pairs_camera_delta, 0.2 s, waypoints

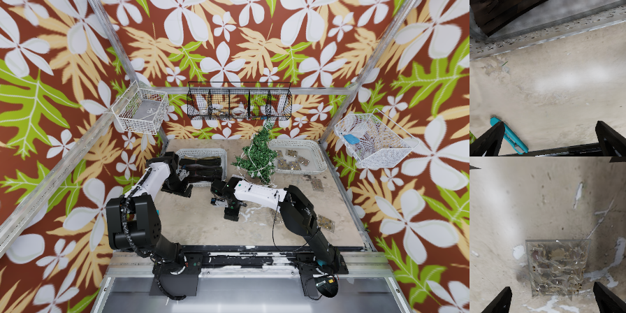R -1 281 771, 4 65 76, 21 -75 63, 86. L -273 186 753, -1 64 77, 97 19 -15, 90. Camera 800, 0 -63 -78

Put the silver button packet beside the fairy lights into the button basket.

R: position x=-3 y=+8 z=+12 rotation rx=+0.7 ry=-0.9 rz=+0.5 grip=+1 | L: position x=+0 y=+0 z=+0 rotation rx=+0.0 ry=+0.0 rz=+0.0 grip=+1
